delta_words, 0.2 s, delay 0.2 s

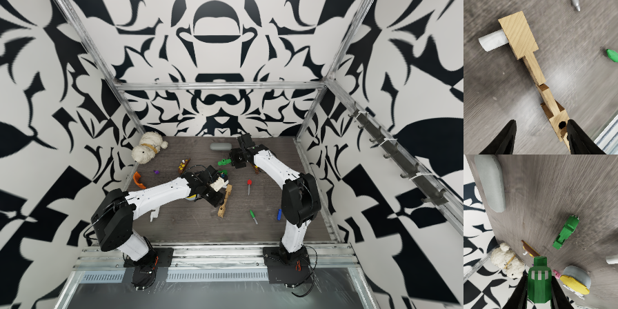R -4 647 477, -51 78 37, 22 53 -82, 22. L -63 721 285, 38 92 4, 72 -27 -64, 52. Camera 801, 0 78 63, 100 -1 0

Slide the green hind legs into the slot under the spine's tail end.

R left 1 up 1 away 2 tipaway 0 close 22 L right 2 up 22 near 42 tipaway 2 ccw 17 tipleft 10 open 1
